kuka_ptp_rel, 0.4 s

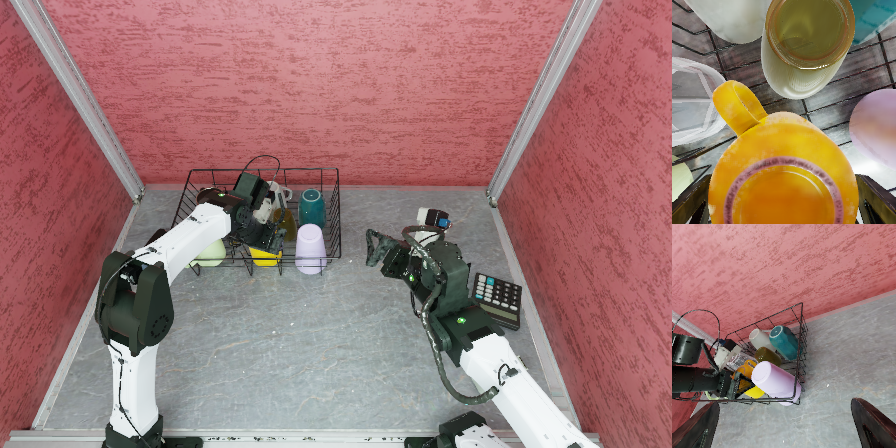R joints 21 57 45 -2 -1 33, 340 -172 280, 90 35 -26, 18 -83 -53, 98. L joints -22 120 104 -51 -1 -4, 464 124 102, 35 -11 -93, -31 -95 0, 96. Camera -107 -58 879, 63 -1 -78, 0 -100 1

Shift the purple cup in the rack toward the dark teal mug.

R: GRIP(99.1)
L: PTP_REL {A1 0.06, A2 -0.34, A3 4.54, A4 -4.95, A5 0.01, A6 0.07}
L: GRIP(96.3)
